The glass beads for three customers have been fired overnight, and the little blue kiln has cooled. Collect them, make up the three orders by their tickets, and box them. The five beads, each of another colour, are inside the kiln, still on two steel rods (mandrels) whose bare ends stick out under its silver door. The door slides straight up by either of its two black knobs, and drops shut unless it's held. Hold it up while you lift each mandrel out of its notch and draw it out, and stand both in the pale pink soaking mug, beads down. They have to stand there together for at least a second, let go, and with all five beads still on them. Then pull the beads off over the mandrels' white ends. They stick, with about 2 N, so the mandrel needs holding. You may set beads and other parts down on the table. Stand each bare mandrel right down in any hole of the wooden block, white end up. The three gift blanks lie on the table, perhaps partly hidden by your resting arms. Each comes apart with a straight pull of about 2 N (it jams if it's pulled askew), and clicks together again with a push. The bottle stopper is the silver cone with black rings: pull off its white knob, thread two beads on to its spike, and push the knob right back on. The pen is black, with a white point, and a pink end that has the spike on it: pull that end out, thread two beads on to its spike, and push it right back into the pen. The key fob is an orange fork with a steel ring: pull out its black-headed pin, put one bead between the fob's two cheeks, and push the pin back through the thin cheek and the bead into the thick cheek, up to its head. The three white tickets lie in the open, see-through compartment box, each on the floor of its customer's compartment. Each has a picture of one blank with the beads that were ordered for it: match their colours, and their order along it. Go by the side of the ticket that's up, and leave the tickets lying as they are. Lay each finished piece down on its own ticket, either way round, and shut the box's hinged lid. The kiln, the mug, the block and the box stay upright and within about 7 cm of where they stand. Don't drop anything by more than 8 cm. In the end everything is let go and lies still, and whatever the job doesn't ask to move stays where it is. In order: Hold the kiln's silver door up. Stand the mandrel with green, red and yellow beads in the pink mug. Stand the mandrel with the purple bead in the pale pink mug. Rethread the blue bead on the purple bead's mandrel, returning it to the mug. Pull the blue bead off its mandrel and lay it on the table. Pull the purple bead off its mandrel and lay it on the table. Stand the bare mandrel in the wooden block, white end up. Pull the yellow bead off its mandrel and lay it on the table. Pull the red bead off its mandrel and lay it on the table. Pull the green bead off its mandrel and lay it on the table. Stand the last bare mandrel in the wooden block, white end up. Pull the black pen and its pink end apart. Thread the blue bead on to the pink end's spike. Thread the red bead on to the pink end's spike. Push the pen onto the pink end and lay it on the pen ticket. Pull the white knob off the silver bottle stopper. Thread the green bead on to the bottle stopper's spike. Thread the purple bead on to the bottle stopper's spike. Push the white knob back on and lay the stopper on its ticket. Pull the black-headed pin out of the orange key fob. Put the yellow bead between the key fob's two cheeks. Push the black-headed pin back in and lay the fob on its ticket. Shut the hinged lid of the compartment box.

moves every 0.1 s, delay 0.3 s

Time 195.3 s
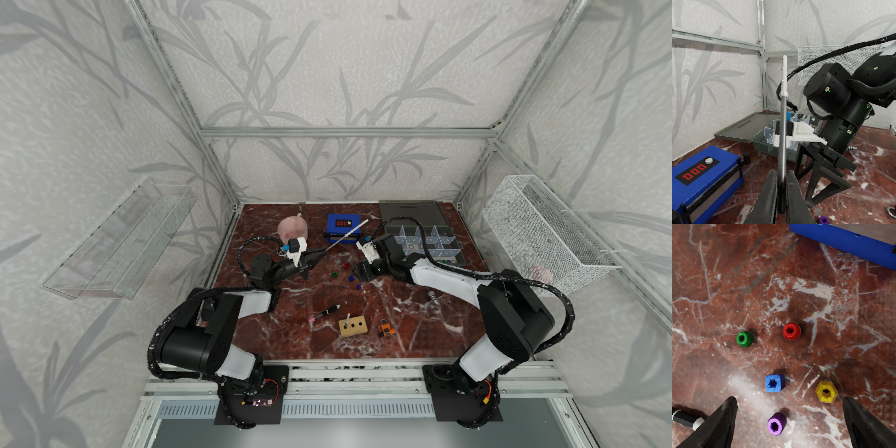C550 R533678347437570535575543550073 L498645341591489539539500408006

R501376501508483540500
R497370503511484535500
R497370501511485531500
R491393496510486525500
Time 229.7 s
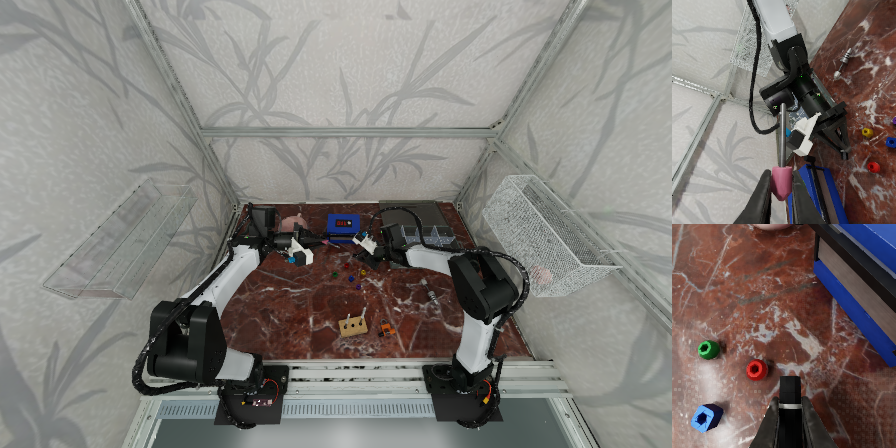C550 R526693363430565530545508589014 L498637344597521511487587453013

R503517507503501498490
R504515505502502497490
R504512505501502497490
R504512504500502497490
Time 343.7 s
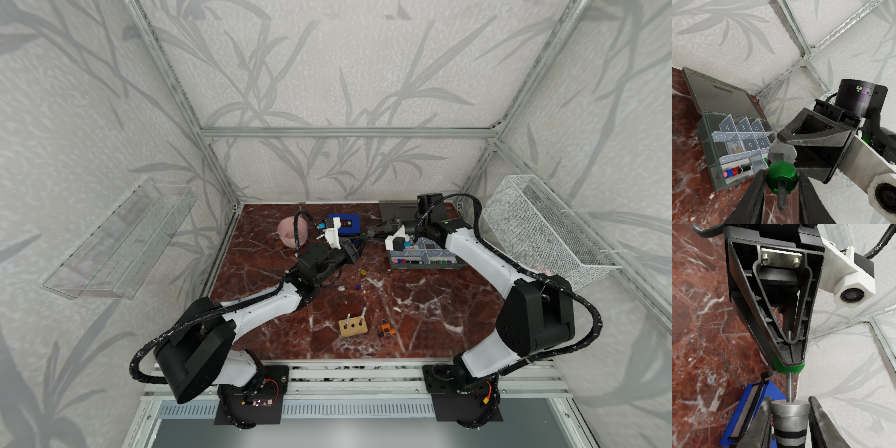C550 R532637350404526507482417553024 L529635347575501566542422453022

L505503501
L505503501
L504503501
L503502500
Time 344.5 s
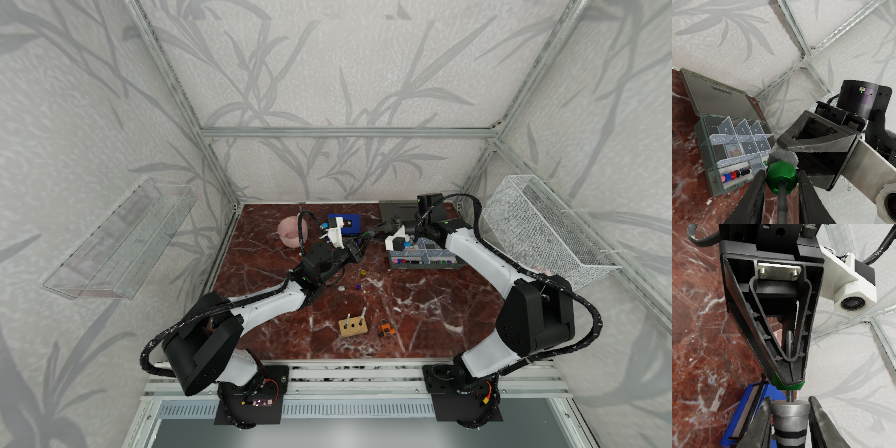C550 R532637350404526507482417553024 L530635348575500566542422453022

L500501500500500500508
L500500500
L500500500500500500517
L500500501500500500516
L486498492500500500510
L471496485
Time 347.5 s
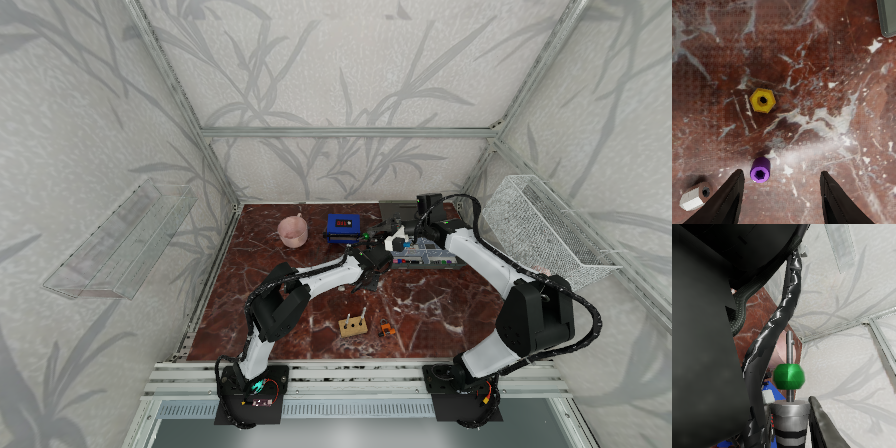C550 R531637350404526507481417552024 L532692335516595525595493469053

L477521494497497510500
L477518494497497510500
L476516493497497510500
L476515493497497510500
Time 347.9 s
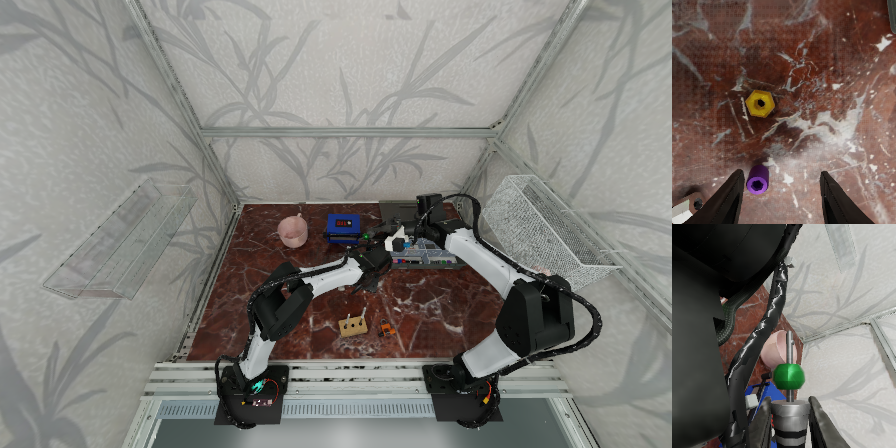C550 R531637350404526507481417553024 L532695335516595525595492469053

L475515493497497510500
L475515493497497510500
L478513493497497509500
L484509495498498507500
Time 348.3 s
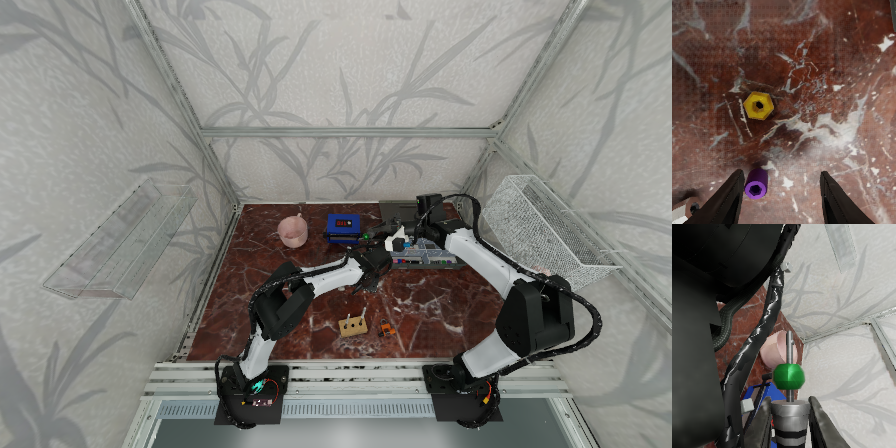C550 R531637350404526506481417553024 L532695335515595525595493469053

L490504497499498504500
L494502498
L497500499
hold
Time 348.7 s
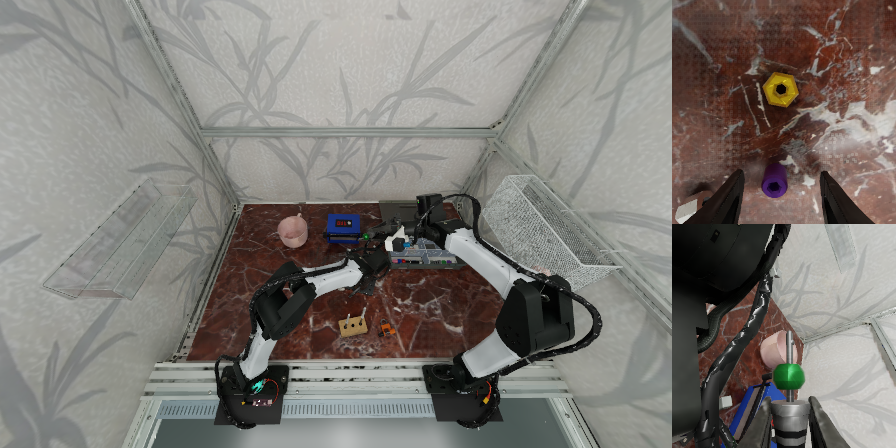C550 R531637350404526506481417553024 L527699333508597524595500470053

L501498500
L502498501
L502498501
L502498501
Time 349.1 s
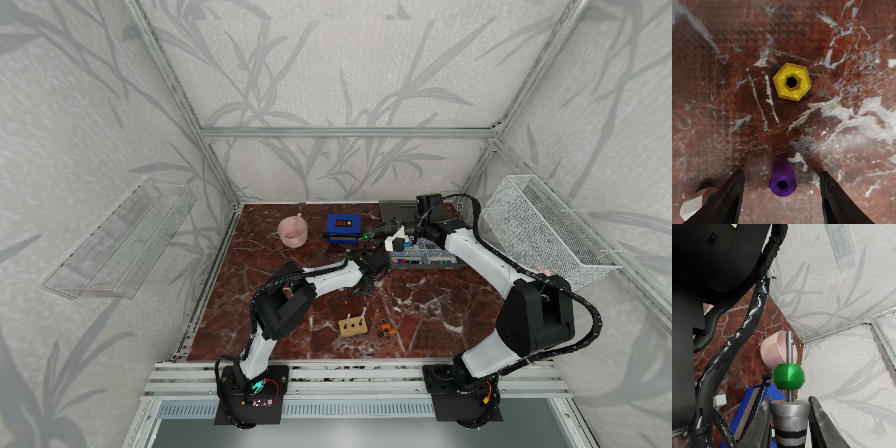C550 R531637350404526506481417553024 L526699333507597524596501471053

L502498501
L501498501
L501498501
L502498500
L502498500
L501499500
L501498501
L501499501
L501498501
L502499500500501499489
L502499499500501499489
L502500499500501499483
L502500498500500499489
L502500499500500499494
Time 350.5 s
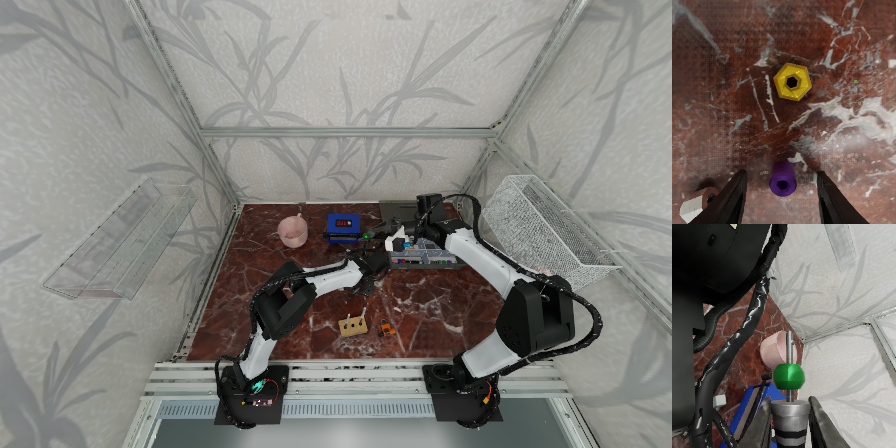C550 R531637350404526507481417553024 L526699333507597524596501471043

hold
L501500500500500499467
L501500500500500499467
L501500499500500499484
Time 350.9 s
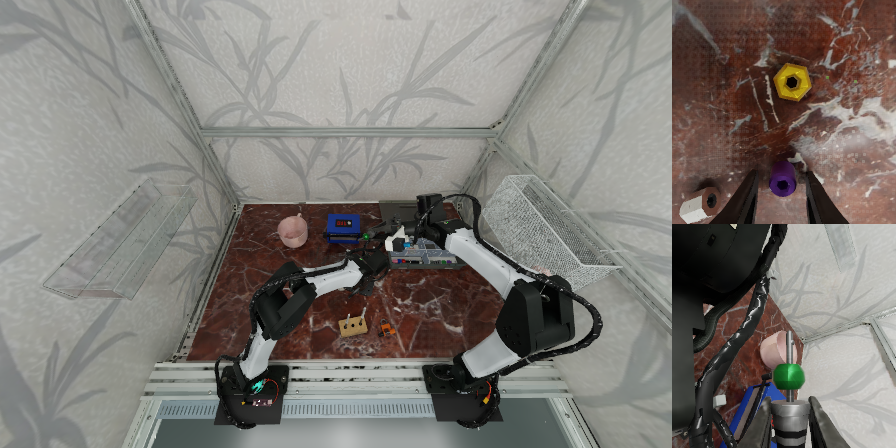C550 R531637350404526507481417553024 L526699333507597524596501471032

L501500499500500500484
L500500499499500500484
hold
hold
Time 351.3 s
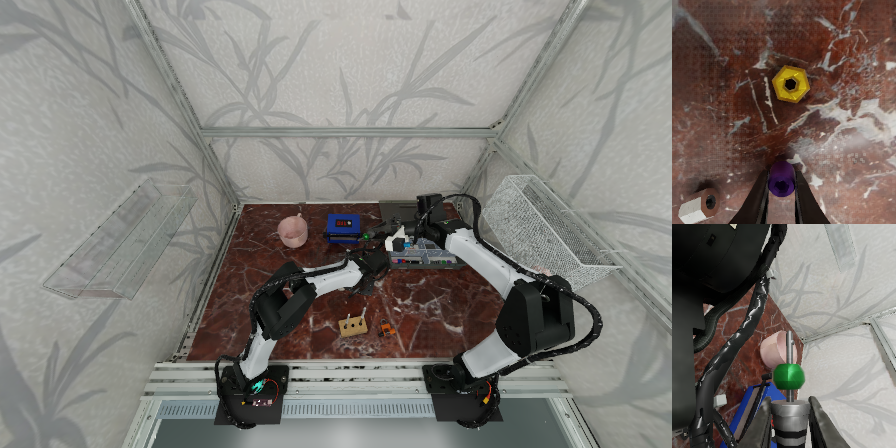C550 R531637350404526507481417553024 L527699333507597524596500471017

L500486499
L500473498
L500466499
L502461501
L492459499504500493490
L481461496506499488490
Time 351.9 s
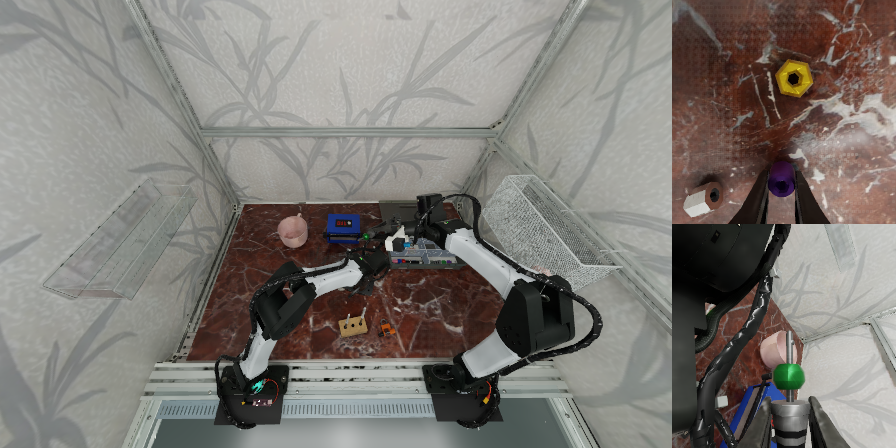C550 R531637350404526507481417553024 L526697332505597522596501471017

L464459491511499477490
L456456493516498468490
L460449499520498461490
L474440507524499456490
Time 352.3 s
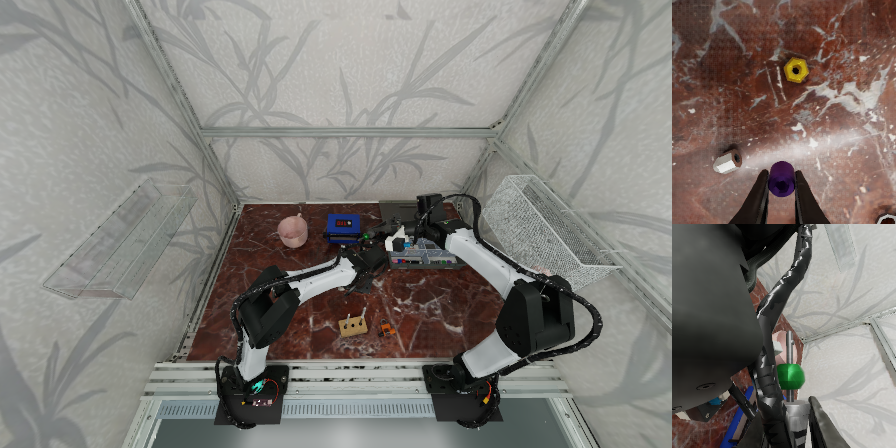C550 R531637350404526507481417553024 L517686327516595527596491473017

L491432513526500455490
L498430513526500455490
L509426515526501456490
L514422516526500456490
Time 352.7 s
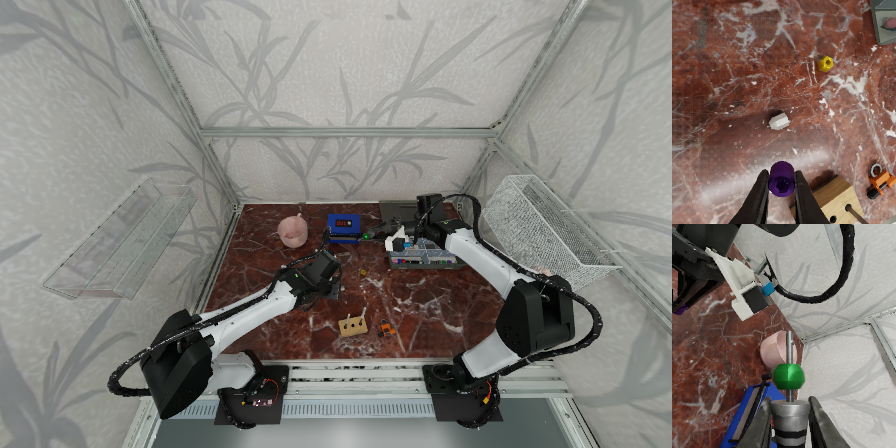C550 R531637350404526507481417553024 L502674325544579543590463476017

L525417521527499455490
L532413524528498454490
L538416527526498457490
L541419528525497461490
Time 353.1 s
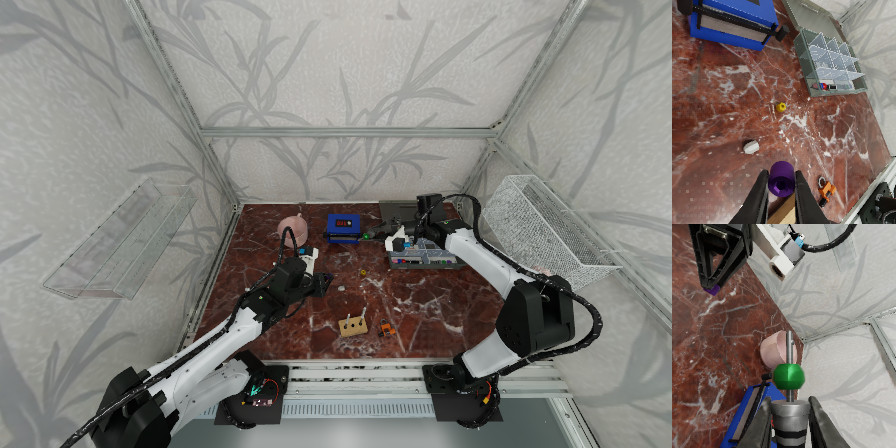C550 R531637350404526507481417553024 L502658328566547558572437469017

L534434524521498471490
L523444522517497479490
L516447521515497484490
L516450521514497487490
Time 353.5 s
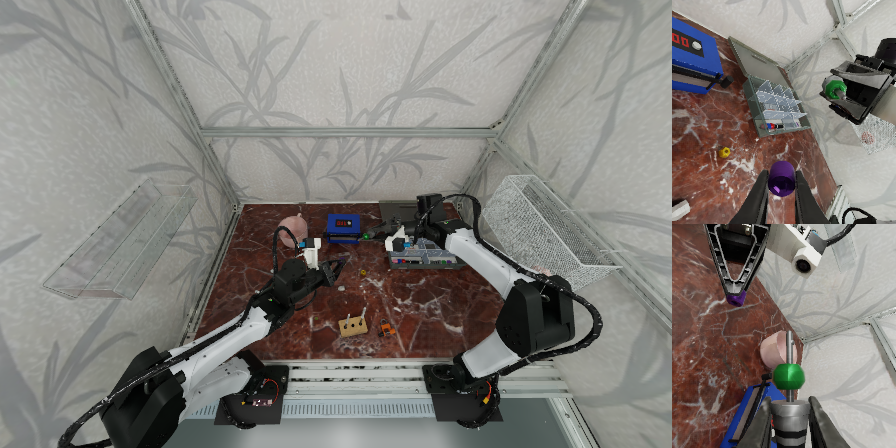C550 R531637350404526507481417553024 L514647335575518564551423461017

L512459515512498490490
L508467509510499492490
L504470505509499493490
L503470505509499493490
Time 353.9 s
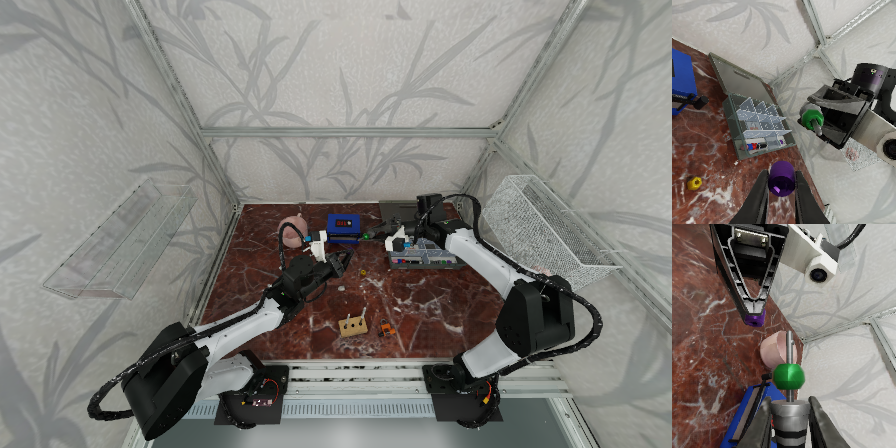C550 R531637350404526507481417553024 L518641340575508566546421458017

L503471505509499494490
L504471504509499494490
L503474504508500494490
L502482502506500496490
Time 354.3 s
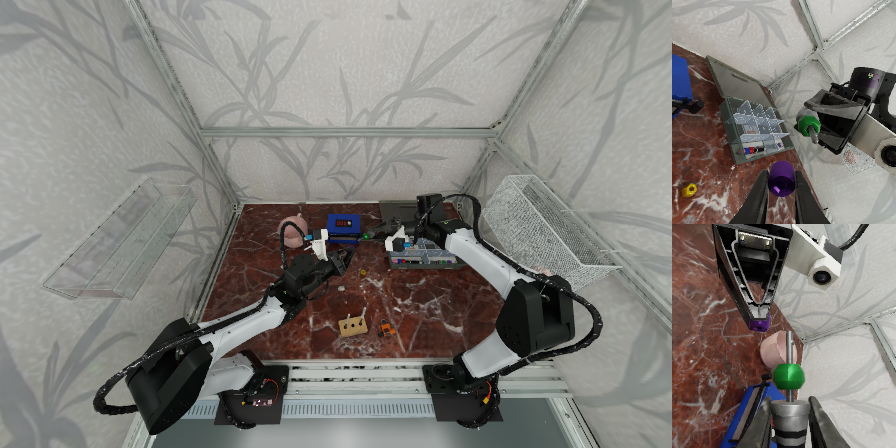C550 R531637350404526507481417553024 L519640340574507567545421458017

L500491501504500498490
L500497501
hold
hold
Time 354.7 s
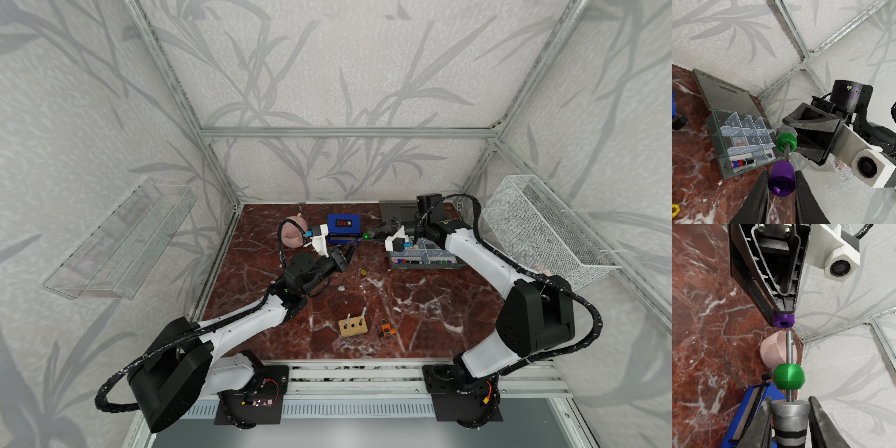C550 R531637350404526507481417553024 L520633341574498567541422453017

hold
hold
hold
hold
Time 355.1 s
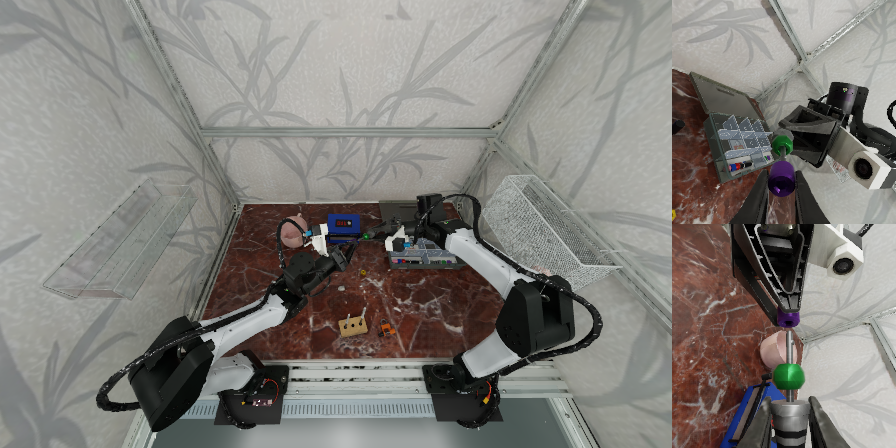C550 R531637350404526507481417553024 L520633341574498567541422452017

R500500501
hold
hold
R500500502
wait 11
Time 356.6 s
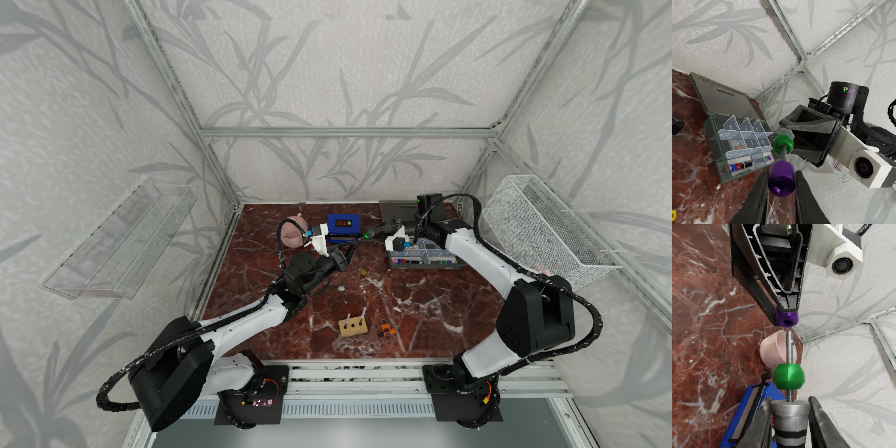C550 R531636350404526507482417553024 L520633341574498567541422452017

hold
hold
hold
hold
hold
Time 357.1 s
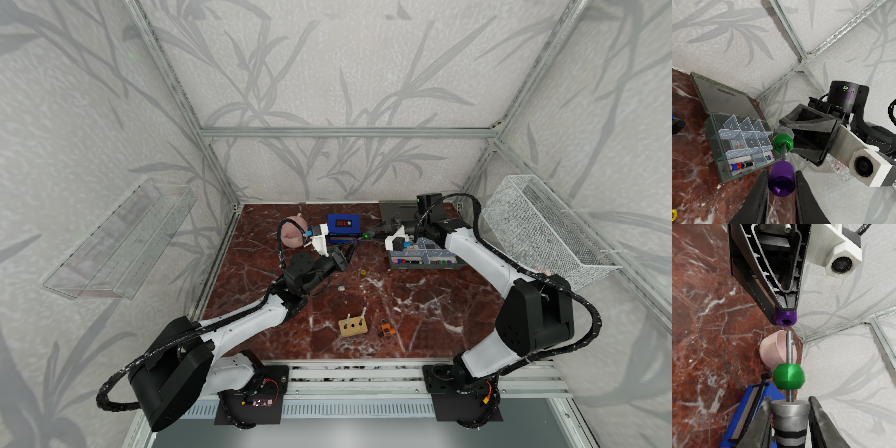C550 R531637350404526507481417553024 L520634341574498567541422452017

R497499498
R495499496500498500490
R494499495
R493499495500498500490
R491500493500497500490
R490500492500497500490
R490500492500497500490
R490500492500497500490
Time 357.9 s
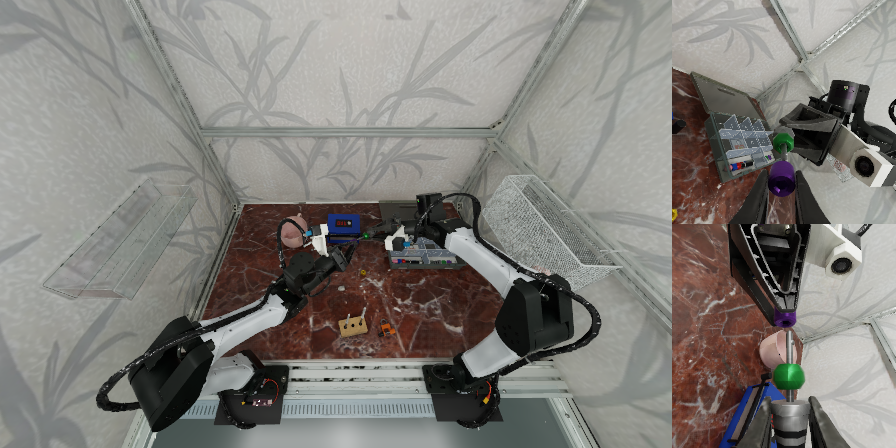C550 R530636349404526505481417553024 L520634341574498567541422452017

R491500493500497500490
R492500494
R493500495
R495500496 L502501501
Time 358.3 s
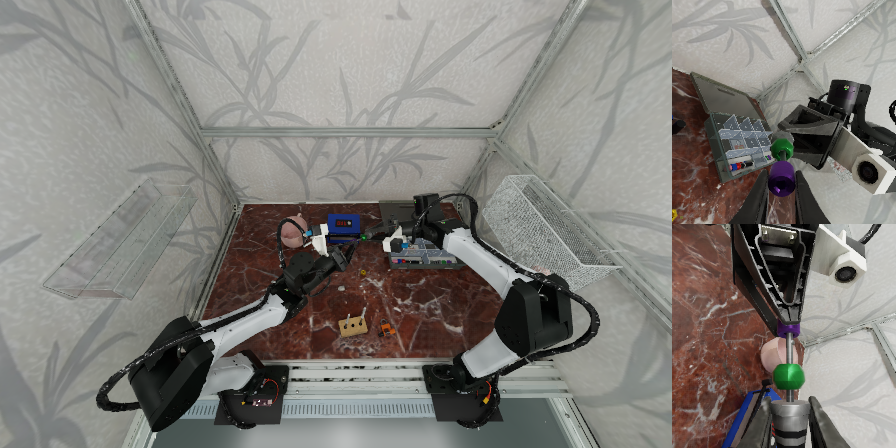C550 R529637348404526504480417553024 L520633341574498567541422452017

R496500496 L505501502
R496500497 L506502503
R496500496 L507502504
R497500497 L508503504
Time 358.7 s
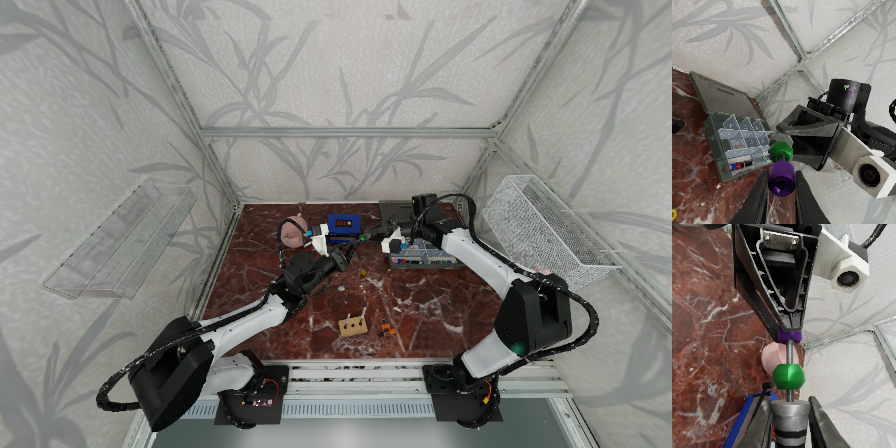C550 R528637348403526503479417552024 L520634341575498567541422452017

R498499498 L507502504
L505502503
L502501501
hold
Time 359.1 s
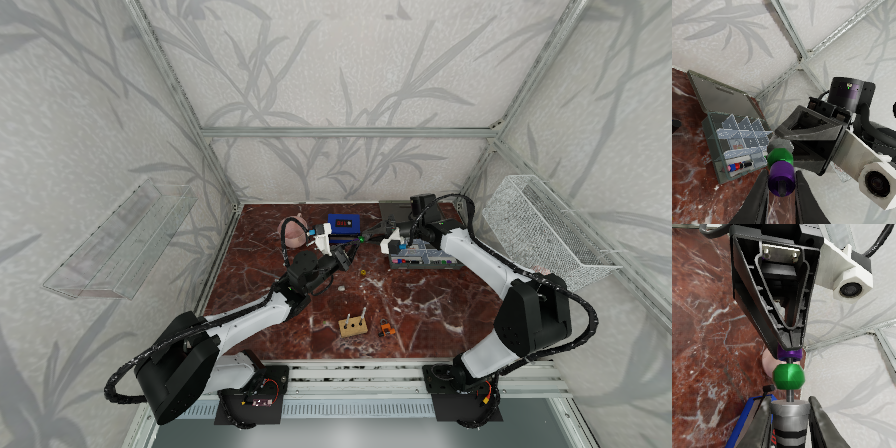C550 R527637347403526502479417552024 L523634342575498567541422452017

hold
L501500500500499500514
hold
L500500500500500500520
L499499501500500500508
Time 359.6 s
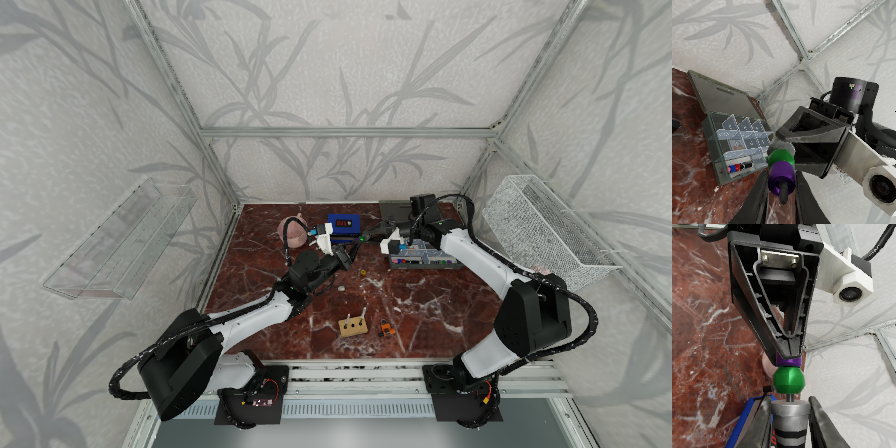C550 R527637347403526502479417552024 L523635343574499567541422453024

L486498493
L474496484
L464497475
L458499471
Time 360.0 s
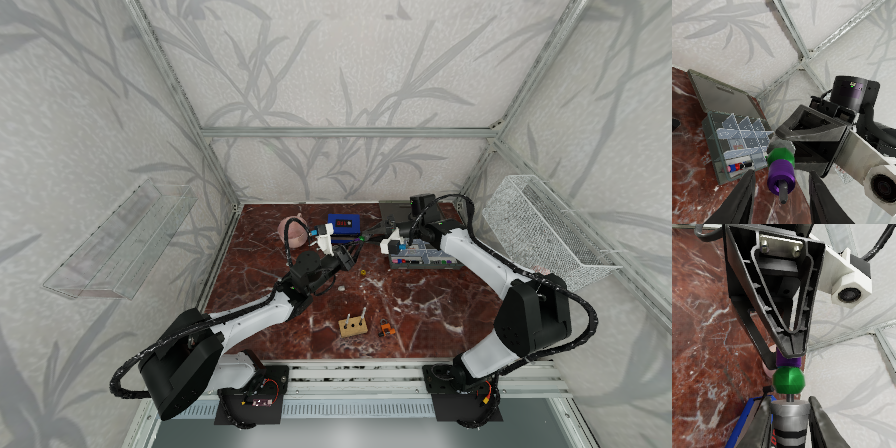C550 R527637347403526502479417552024 L523635342574499567541422453037

L469517477503508508500
L480536483505514516500
L494557489509522525500
L503566488512529530500
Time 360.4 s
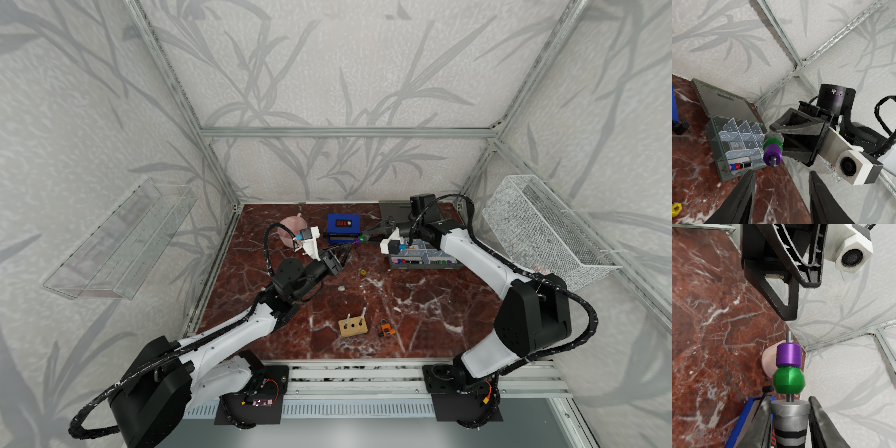C550 R527637347403526502479417552024 L511629335573493567540424449037

L508569486515533532500
L508566483518536532500
L508561481520537531500
L507555483521538530500
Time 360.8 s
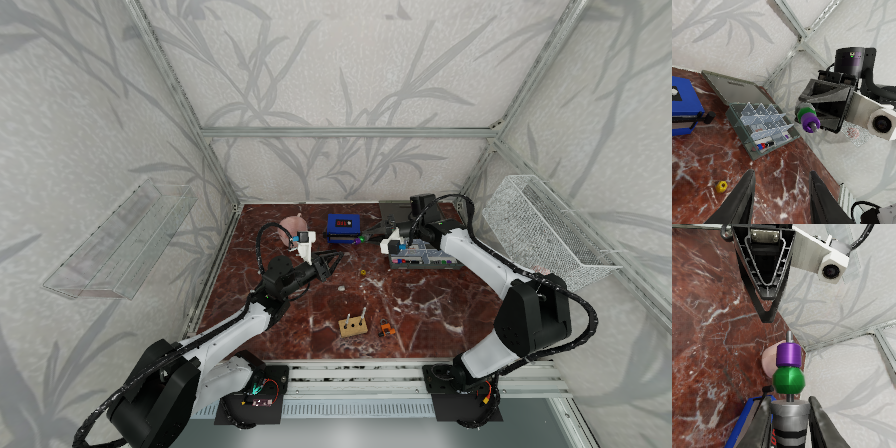C550 R527637347403526502479417552024 L509646337584509553547440435037

L505554484521538529500
L502558484520537529500
L499564482518536530500
L496566480516535530500
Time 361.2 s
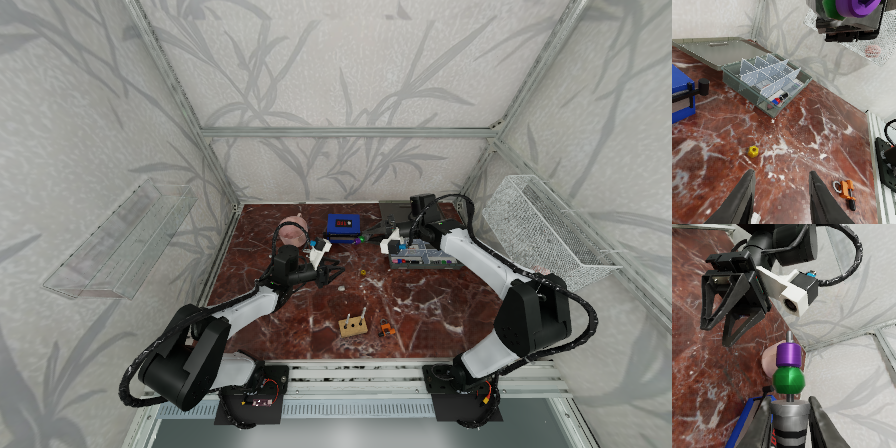C550 R527637347403526502479417552024 L512663336591530528537469412037

L495561478512531526500
L493555478509526523500
L493545478504517516500
L493537481500510510500
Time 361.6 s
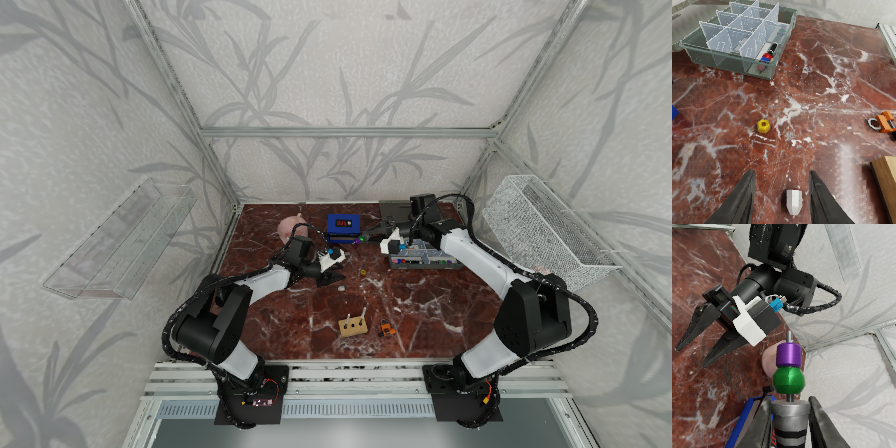C550 R527636347403526502479417552024 L513682337584554507509498400037

L494523485497505505500
L494516486495503503500
L495511486495502502500
L496509487494502501500
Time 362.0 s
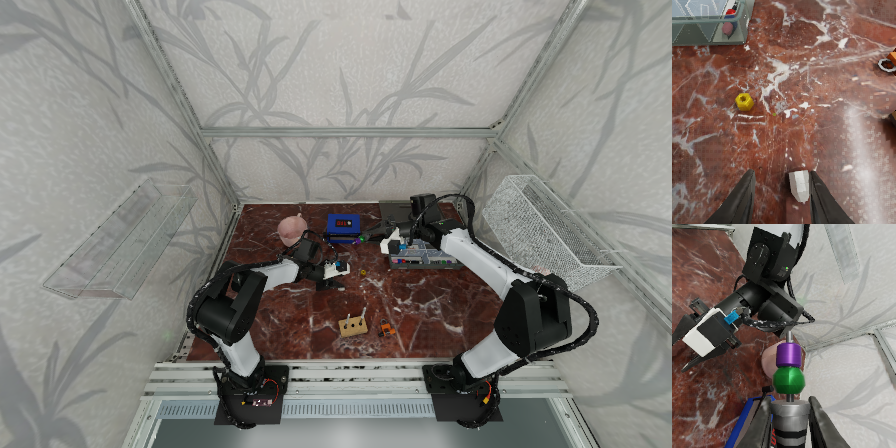C550 R527636347403526502479417552024 L512690335579562502499505400037

L496509486494501501500
L496509486493501501500
L496509487493501501500
L497507488494501501500
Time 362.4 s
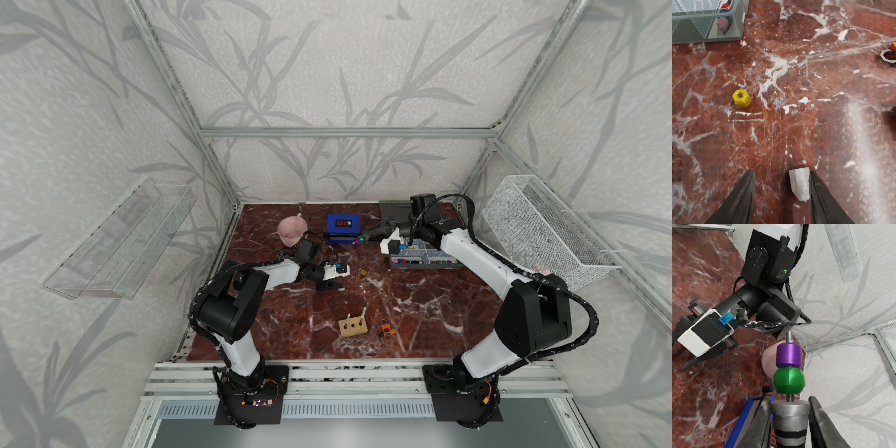C550 R527636347403526502479417552024 L512691335579562502498506400037

L497505491495500500500
L499501494497500500500
L500499497
L501497499
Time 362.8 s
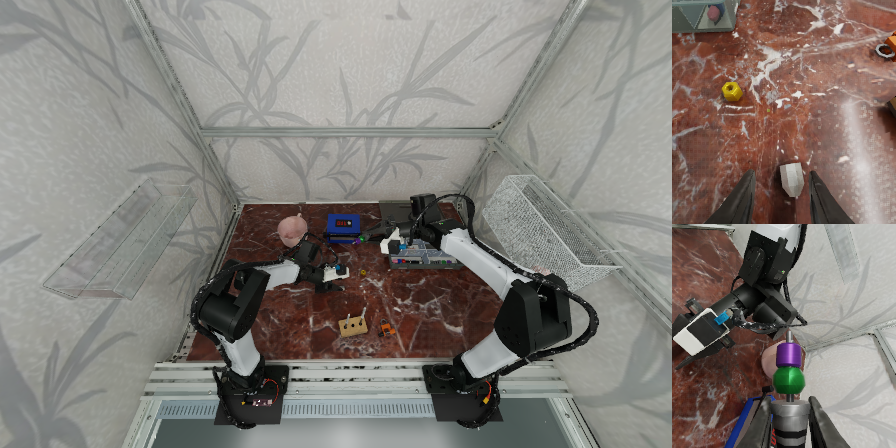C550 R527636347403526502479417552024 L511693332577563499497502400037

L501497500
L501497501
L501497501
L501498501
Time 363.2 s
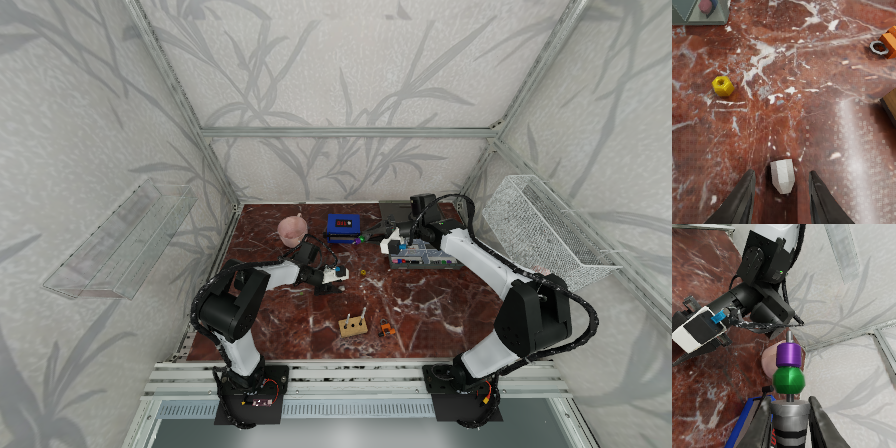C550 R527636347403526502479417552024 L511694331577563498497500400037

L501498501
L501498501
L501498501
L501498501
L501498501
L500498501
